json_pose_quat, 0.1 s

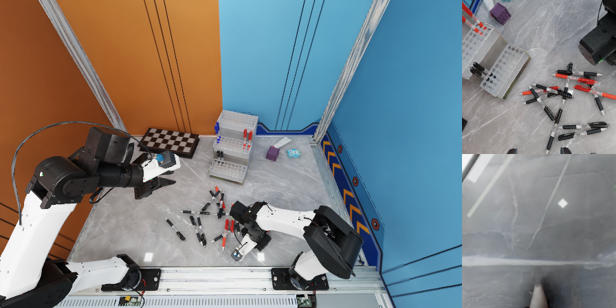R 124 -157 19, -5 -7 -100, 74 67 -8, 10. L 189 114 404, 39 -63 -68, -92 -25 -29, 28. Camera -126 -55 878, 65 0 -76, 0 -100 0
{"right": {"position": [0.124, -0.157, 0.019], "rotation": [0.010, -0.406, -0.913, 0.040], "gripper": 0.010}, "left": {"position": [0.189, 0.114, 0.404], "rotation": [0.122, 0.693, -0.598, 0.384], "gripper": 0.028}}

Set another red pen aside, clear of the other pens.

{"right": {"position": [0.136, -0.142, 0.015], "rotation": [-0.002, -0.381, -0.924, 0.002], "gripper": 0.000}}
